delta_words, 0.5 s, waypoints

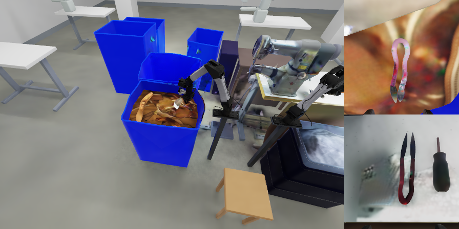R 1268 848 1002, 10 78 62, 98 2 -19, 59. L 140 993 1053, -1 100 0, 66 1 75, 46. Camera 951, 0 74 67, 100 1 0

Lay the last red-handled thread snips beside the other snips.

R right 0 tipaway 0 open 1 L right 1 down 25 away 1 cw 2 tipright 1 close 1
